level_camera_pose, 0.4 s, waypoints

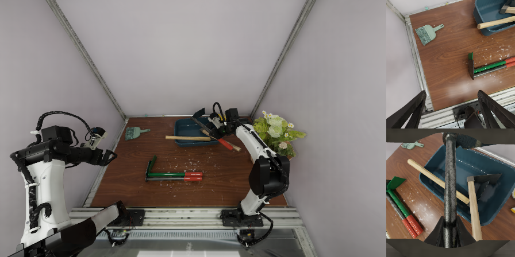R 112 616 473, -52 76 38, 74 19 65, 22. L -418 520 283, 15 85 50, 96 0 -28, 94. Camera 798, -1 77 64, 100 1 0
R528654368448576538574519565022 L395630321515585550596500472094

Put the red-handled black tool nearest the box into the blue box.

R532661370453580537579519559000 L395630321515585550596500471094
